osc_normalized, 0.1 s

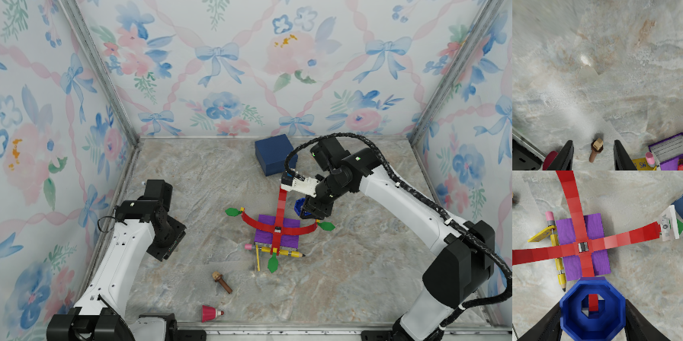R 306 -64 182, 11 38 -92, 94 -33 -2, 54. L 218 300 124, 16 -1 -99, 85 -51 14, 37. Camera -119 70 881, 62 0 -78, 0 -100 0

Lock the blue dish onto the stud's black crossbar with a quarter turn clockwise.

[-0.008, 0.049, -0.058, 0.000, 0.002, 0.033, -0.08, 0.000, 0.000, 0.000, 0.000, 0.000, 0.000, 0.16]
